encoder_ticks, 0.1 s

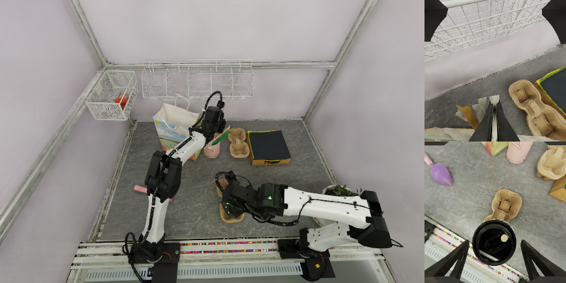R joints 74 80 68 -55 22 40, 151 -18 173, 45 24 -86, 48 -88 0, 87. L joints -28 122 103 -8 -10 3, 565 26 204, 85 -27 -45, -37 -92 -13, 6. Camera -119 76 875, 63 -2 -78, -3 -100 0
2888,2963,2822,1424,2300,2503,87,1726,3439,3224,1960,1940,2086,6

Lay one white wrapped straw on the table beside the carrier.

2882,2950,2935,1307,2307,2492,88,1724,3412,3234,1979,1942,2076,5
